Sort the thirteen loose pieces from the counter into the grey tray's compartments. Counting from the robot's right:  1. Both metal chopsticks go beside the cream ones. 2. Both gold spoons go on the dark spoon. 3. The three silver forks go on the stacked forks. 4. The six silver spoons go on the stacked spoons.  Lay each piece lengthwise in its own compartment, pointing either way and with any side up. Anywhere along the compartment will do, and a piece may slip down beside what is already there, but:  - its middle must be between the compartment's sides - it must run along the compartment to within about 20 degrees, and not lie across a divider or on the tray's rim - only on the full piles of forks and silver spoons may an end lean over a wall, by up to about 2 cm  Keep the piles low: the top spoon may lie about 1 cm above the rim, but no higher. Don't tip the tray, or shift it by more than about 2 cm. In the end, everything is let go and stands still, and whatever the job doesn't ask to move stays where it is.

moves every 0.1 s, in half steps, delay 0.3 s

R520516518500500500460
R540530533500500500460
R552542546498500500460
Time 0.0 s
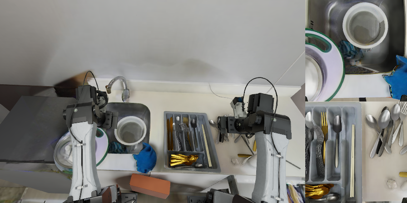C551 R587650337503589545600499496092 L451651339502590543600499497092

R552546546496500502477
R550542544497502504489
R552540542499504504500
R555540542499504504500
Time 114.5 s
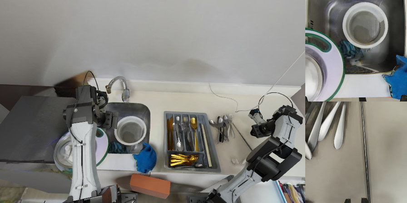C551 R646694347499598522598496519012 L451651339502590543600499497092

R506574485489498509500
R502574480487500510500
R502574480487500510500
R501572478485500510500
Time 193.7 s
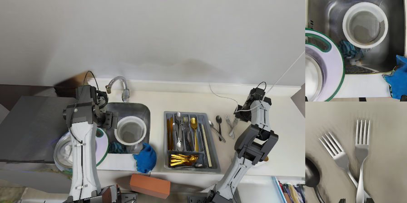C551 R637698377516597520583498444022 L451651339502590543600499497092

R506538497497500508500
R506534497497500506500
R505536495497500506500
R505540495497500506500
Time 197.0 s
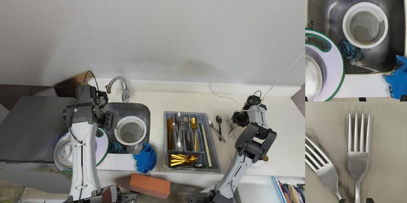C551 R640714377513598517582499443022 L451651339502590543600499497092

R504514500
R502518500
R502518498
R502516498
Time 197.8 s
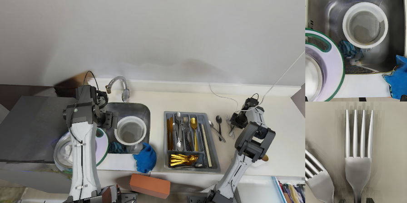C551 R641719377513598517582500443022 L451651339502590543600499497092

hold
hold
hold
hold
hold
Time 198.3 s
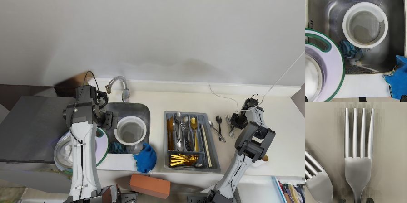C551 R640719377512598517582500442022 L451651339502590543600499497092

R502502500500502500478
R502502500500500500478
R502500500500500500484
R500500500500500500484
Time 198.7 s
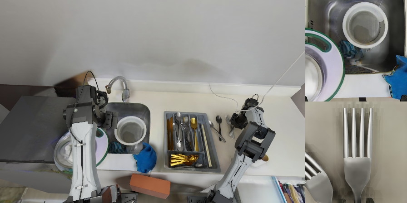C551 R640720377512598517581500441017 L451651339502590543600499497092

R500500500500500500484
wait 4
R503476508506498497490
R508450515511498493490
R510432517515500490490
R510416519517500490490
R508394513513498492490
R505374509507498495490
R487344522511488493490
R468332534517480490490
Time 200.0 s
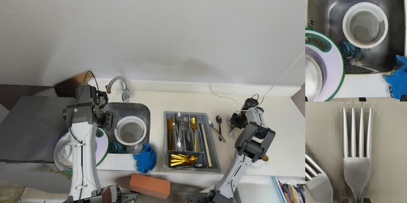C551 R640719376512598516581500441017 L451651339502590543600499497092

R439370528515474492490
R417398530515472492490
R406420524511472495490
R433440508507480495490
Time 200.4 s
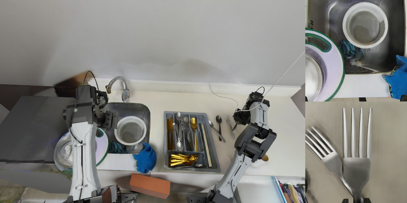C551 R638705376510599514582499443017 L451651339502590543600499497092

R434454502506482497490
R427458499508482497490
R412452505510478497490
R431446509511482495490
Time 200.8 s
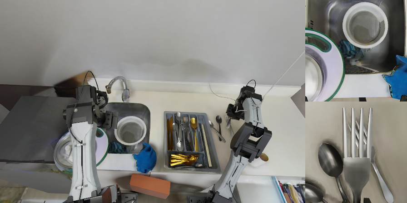C551 R624700379509598516588499453017 L451651339502590543600499497092

R432446506514484496490
R430450501512484497490
R413452499510482497490
R434452504512486497490
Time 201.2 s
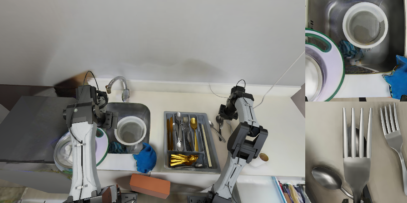C551 R613700380508598517592499462017 L451651339502590543600499497092

R434452500514486496490
R431454492512486499490
R416454488512482499490
R435452496512486499490
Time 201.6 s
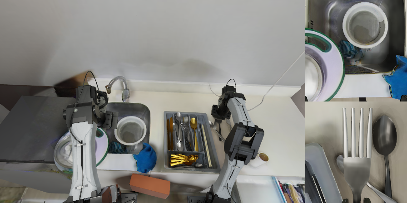C551 R601700379506598517595499470017 L451651339502590543600499497092

R437454492512488499490
R432458484512488499490
R415458480512484499490
R436456488512486499490
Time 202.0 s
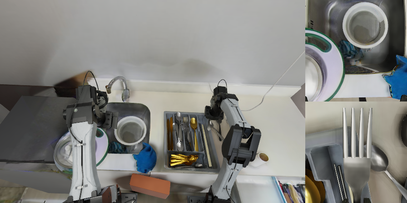C551 R590699377505598518597500477017 L451651339502590543600499497092

R442456485512488499490
R437460480512486499490
R420462472510484499490
R439460481512486499490
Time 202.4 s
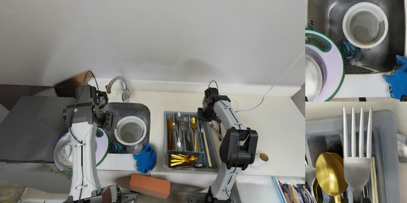C551 R578699374503598519599500485017 L451651339502590543600499497092

R445472483512490501490
R443484479512490501490
R430494472508488499490
R448504484508490499490
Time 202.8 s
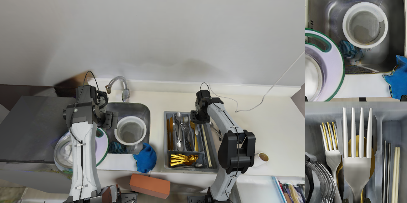C551 R568699370501598519600500493017 L451651339502590543600499497092

R474510499508496499490
R495510507508500499490
R499502506506500499490
R499506504
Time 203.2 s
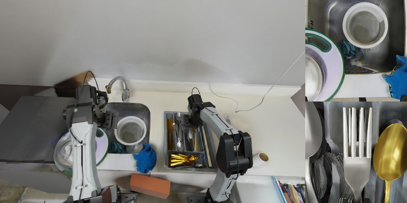C551 R559704367500598520600500499016 L451651339502590543600499497092

R499510504500500498490
R498516502
R497516504
R497510504
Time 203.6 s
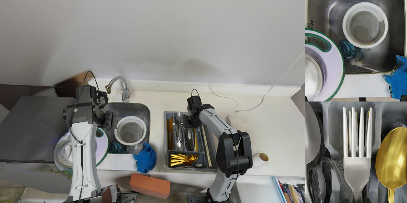C551 R559706368500598521600501498016 L451651339502590543600499497092

R497510504
R496508502
R498506502
R498504502
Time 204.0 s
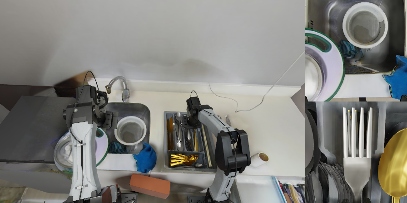C551 R558710368500598520600501498016 L451651339502590543600499497092

hold
hold
R498496500
R496494500
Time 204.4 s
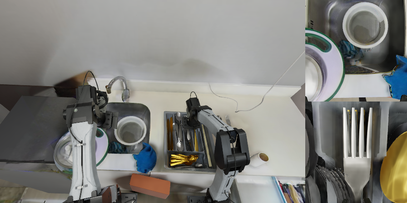C551 R558711369500598520600501497016 L451651339502590543600499497092

R496494500
R496494500
R496494500
R496494500
R496494500
R496494500
R496494500
R496494500
R496494500
R496494500
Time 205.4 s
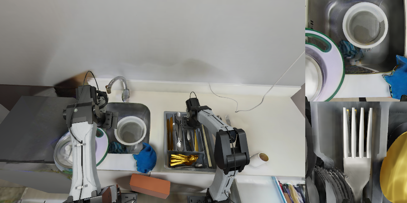C551 R559712369501598520600499498016 L451651339502590543600499497092

R498494500
R498494500
R498496500
R498496500
R496494500
R498494500
R498494500
R498494500
R498494500
R498494500
R498494500
R498496500502498502514
R498496500502498500507
R500496500502500500505
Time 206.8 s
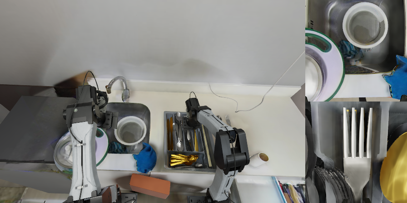C551 R559712369501598520600499498016 L451651339502590543600499497092

R500494502
R502494502
R502494502
R502494502
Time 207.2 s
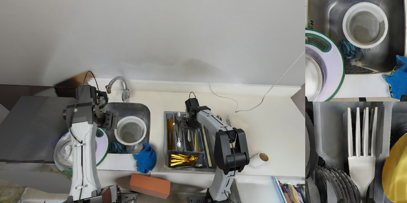C551 R558712369501598520600499498024 L451651339502590543600499497092

R501470510508500501500
R498446518516500502500
R498432520521500504500
R498426518521500504500
R504424514508500501500
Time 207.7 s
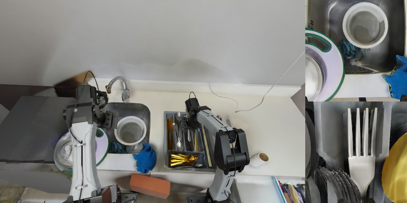C551 R558710369501597522600499498024 L451651339502590543600499497092

R511420511496500500500
R538432528498500500500
R562454545502502500500
R584484542496502499500
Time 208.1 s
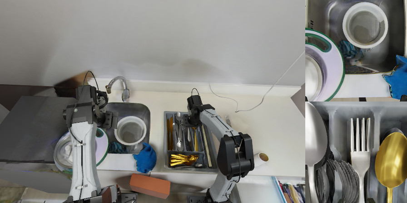C551 R558700368501597524600500498024 L451651339502590543600499497092

R560504531494498499500
R558508527496496500500
R566504526
R580502530
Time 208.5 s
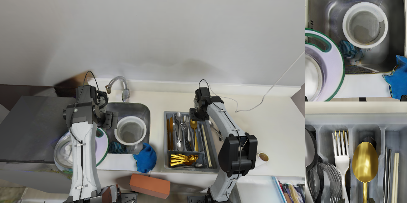C551 R569693373503597525600499494024 L451651339502590543600499497092

R570506526
R567508522498496500500
R573506519
R583506522
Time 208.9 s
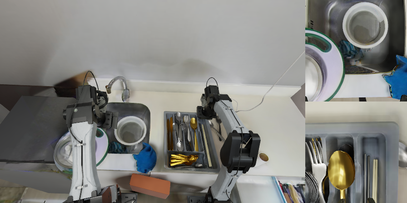C551 R580693376503597525600499494024 L451651339502590543600499497092

R573506517
R570508514498496502500
R574508511
R584508512
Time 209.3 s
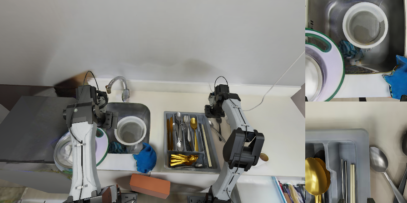C551 R592693378504597524600498493024 L451651339502590543600499497092

R572508509
R571508505498496502500
R575508503
R585508502
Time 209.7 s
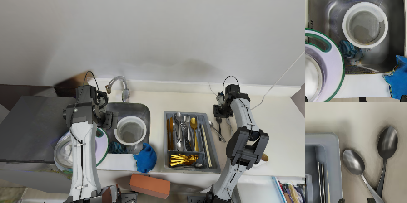C551 R605693378504597524600498492024 L451651339502590543600499497092

R573510501498498502500
R572518499
R574526499
R580532496
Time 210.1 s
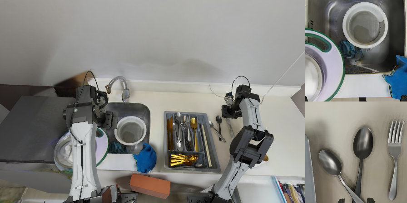C551 R617693377504597523600498491024 L451651339502590543600499497092

R568528494
R546540498
R529548505499496504500
R517556508499496504500
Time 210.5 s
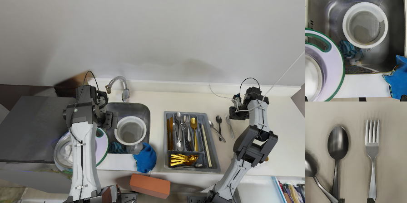C551 R628696375504597523600498491024 L451651339502590543600499497092

R510556499495498507500
R507558493491498509500
R509554495493498509500
R511554495493498507500
